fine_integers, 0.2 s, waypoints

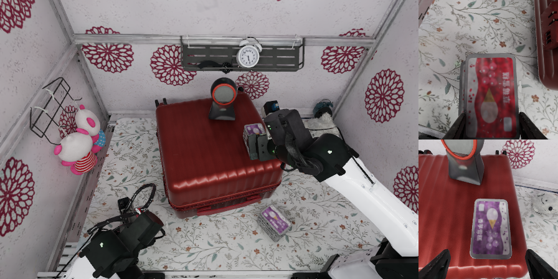R 318 -92 345, 75 17 -64, 22 -97 1, 87. L 136 286 125, 57 14 -81, 31 -95 5, 59. Camera -121 77 879, 64 -2 -77, -1 -100 1
31834,-9227,34512,-27458,-3154,-12964,8742,13638,28635,12462,-29082,-4831,-9500,5917

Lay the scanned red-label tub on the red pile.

31795,-9250,34518,-27449,-3153,-12989,8748,13166,29604,11531,-28724,-4605,-9450,4860
